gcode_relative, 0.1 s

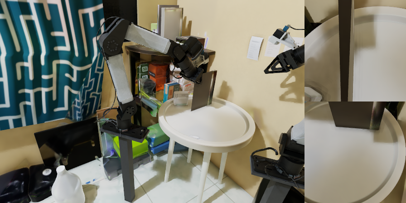R 210 -219 784, 35 65 -68, 87 -49 -2, 60. L 291 51 662, 59 -38 -71, -54 -84 0, 22. Camera -563 -47 987, 82 33 -47, 38 -93 1

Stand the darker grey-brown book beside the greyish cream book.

T1 G91 G1 X0.0 Y0.0 Z0.0 A0.0 B0.0 C0.0 S60.6
T2 G91 G1 X-1.4 Y0.7 Z-1.0 A-1.8 B-2.8 C-0.1 S22.3
